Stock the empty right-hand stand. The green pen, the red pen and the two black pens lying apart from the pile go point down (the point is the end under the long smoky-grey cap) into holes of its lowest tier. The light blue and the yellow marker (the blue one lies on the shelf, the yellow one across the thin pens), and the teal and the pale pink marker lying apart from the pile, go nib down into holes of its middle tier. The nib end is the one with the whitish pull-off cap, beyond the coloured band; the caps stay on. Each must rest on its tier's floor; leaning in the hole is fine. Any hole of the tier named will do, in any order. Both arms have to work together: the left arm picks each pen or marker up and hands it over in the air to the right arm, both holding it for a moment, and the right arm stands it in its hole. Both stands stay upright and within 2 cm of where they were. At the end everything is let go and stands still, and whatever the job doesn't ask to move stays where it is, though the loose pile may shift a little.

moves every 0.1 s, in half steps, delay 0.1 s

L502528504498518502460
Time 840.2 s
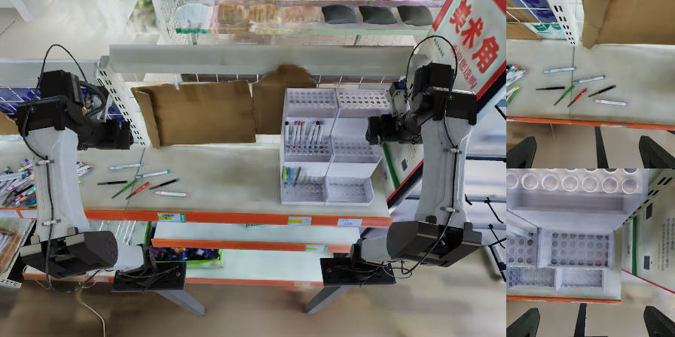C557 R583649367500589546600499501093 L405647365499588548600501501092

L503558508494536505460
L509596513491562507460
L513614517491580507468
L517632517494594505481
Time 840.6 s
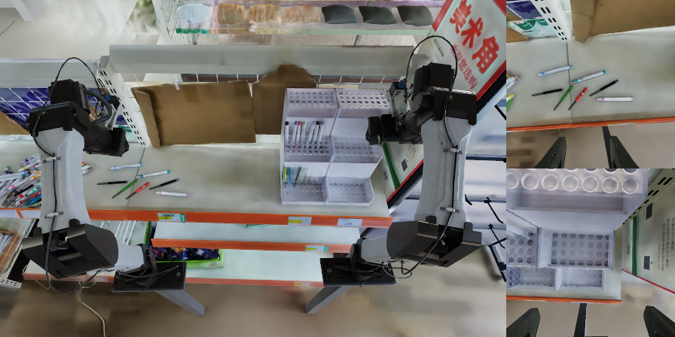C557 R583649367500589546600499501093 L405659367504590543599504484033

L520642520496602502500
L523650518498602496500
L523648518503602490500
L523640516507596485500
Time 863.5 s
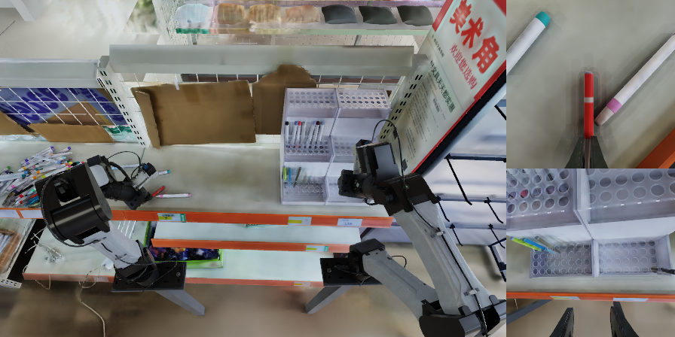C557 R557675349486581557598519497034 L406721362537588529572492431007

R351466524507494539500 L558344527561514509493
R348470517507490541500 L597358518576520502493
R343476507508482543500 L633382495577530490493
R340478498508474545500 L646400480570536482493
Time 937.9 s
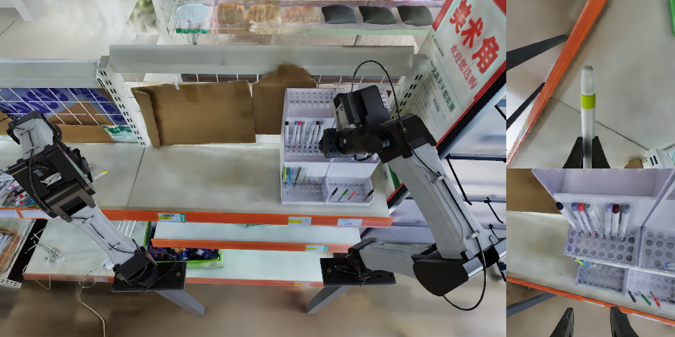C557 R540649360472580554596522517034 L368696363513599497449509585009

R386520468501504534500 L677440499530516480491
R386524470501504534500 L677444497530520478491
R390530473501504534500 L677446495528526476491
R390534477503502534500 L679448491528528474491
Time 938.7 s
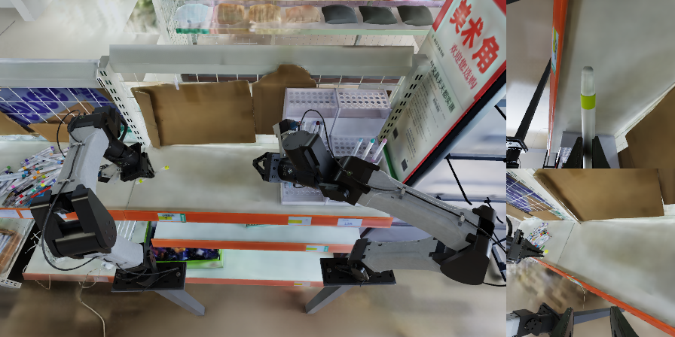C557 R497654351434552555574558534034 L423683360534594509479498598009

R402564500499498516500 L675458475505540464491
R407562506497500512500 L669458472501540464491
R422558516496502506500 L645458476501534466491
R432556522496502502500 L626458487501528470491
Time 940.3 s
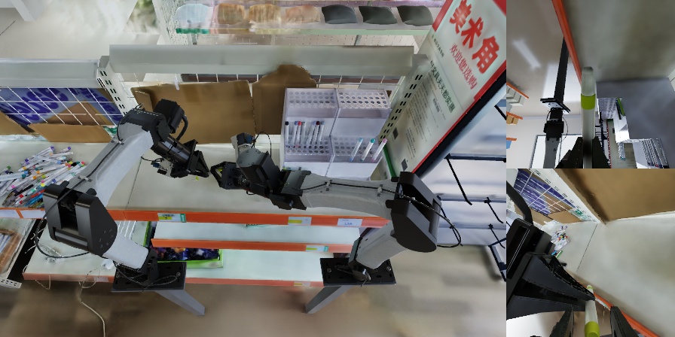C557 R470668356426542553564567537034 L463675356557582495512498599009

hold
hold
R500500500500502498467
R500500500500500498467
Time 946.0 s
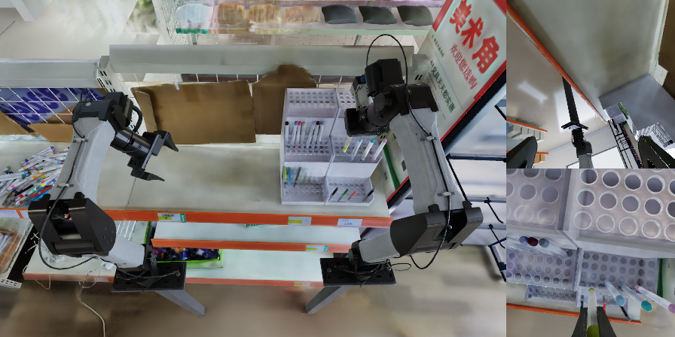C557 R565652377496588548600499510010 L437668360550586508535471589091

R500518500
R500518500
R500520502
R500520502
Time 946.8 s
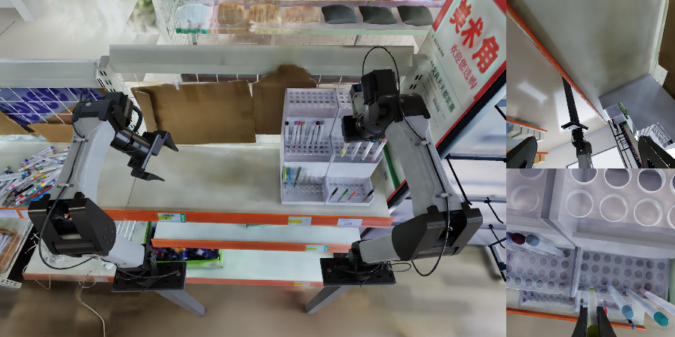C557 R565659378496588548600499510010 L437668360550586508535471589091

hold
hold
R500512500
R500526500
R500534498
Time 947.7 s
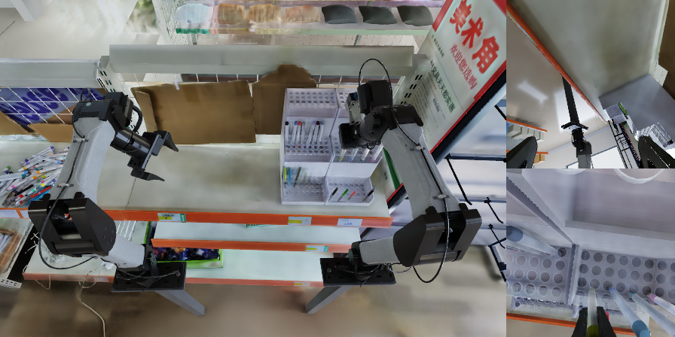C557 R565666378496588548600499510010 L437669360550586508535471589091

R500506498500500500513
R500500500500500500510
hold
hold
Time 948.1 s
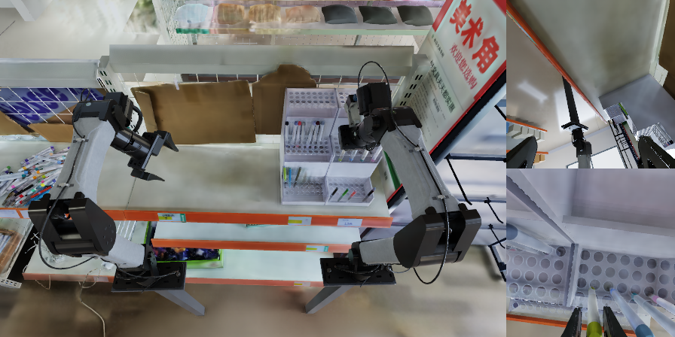C557 R565667378496588548600499510021 L437669360550586508535471589091

hold
R501476494
R501452486
R502414474
R501390470508500501500
R500404456508500501500
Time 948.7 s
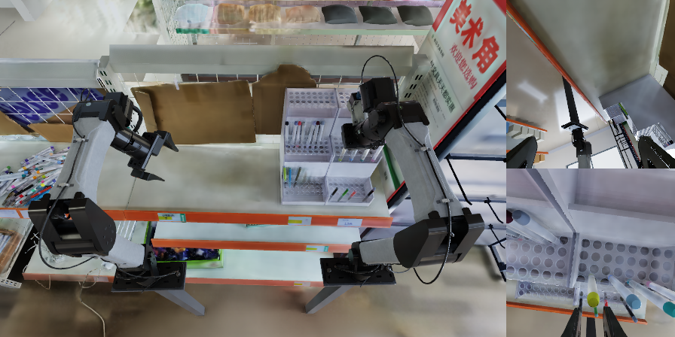C557 R565660373496589545600499510021 L437669360550586508535471589091

R497426444508500501500
R497456460506500501540
R495472484508500501540
R494484499504502500540
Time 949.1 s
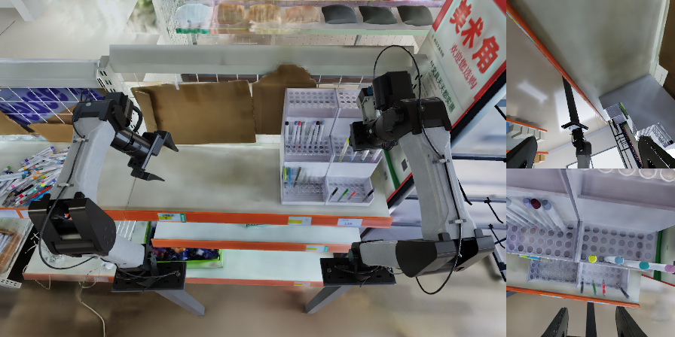C557 R566651365496588547599499510052 L437669360550586508535471589091

R494490501502502500532
R496490502502502500520
R498490502502502500505
R498492502
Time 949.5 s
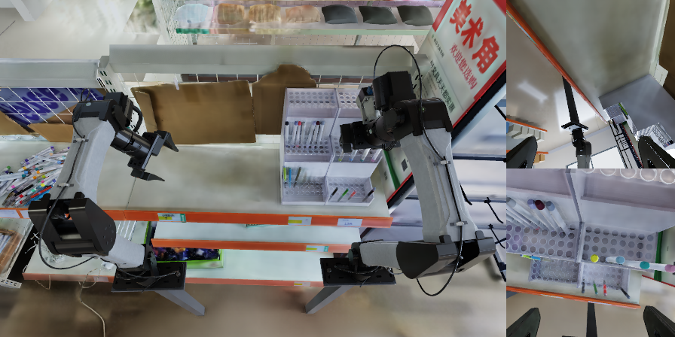C557 R565650365495588548599500510092 L437669360550586508535471589091

R500496502
hold
hold
hold
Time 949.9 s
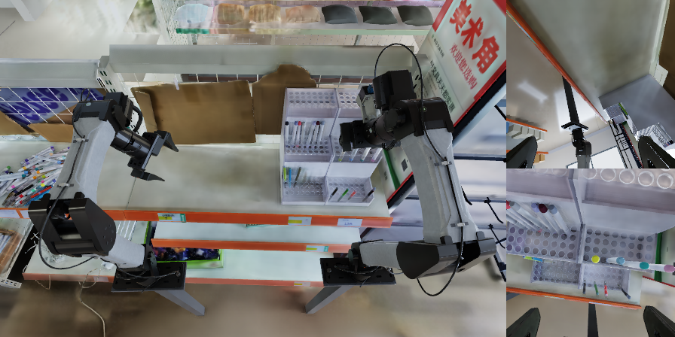C557 R565649365495587549600500510092 L437669360550586508535471589091

hold
hold
hold
hold
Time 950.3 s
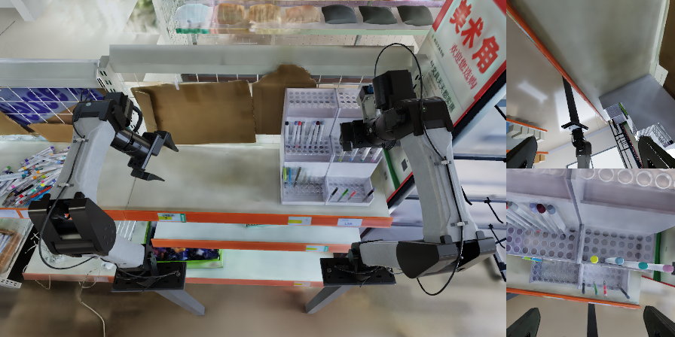C557 R565649365496587548600500510092 L437669360550586508535471589091

hold
hold
hold
hold
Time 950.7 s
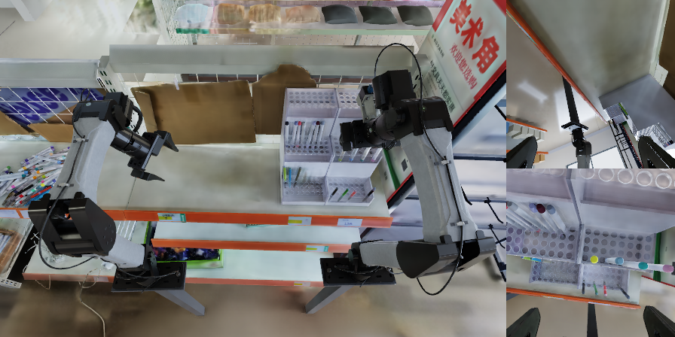C557 R565649365496587548600500509092 L437669360550586508535471589091

hold
hold
hold
hold
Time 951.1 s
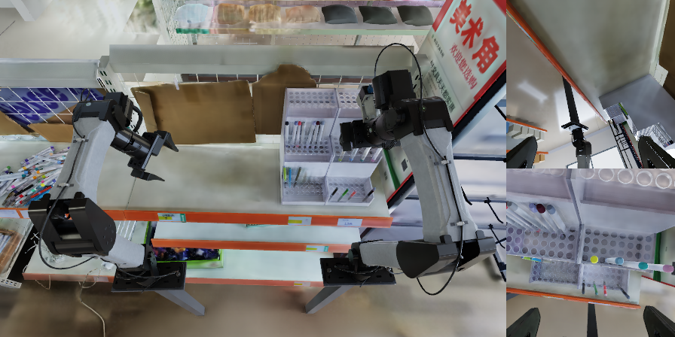C557 R565649365496587548600499509092 L437669360550586508535471589091

hold
hold
hold
hold
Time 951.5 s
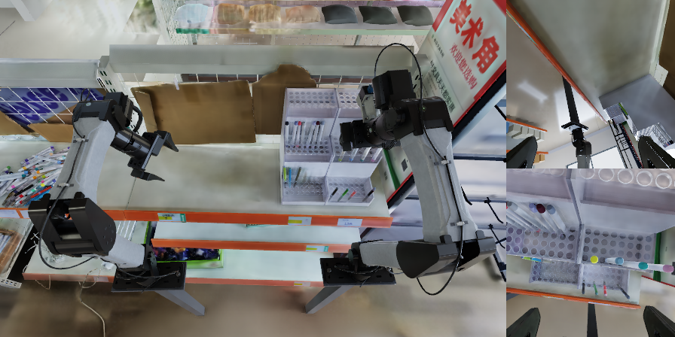C557 R565649365496587548600499509092 L437669360550586508535471589091

done
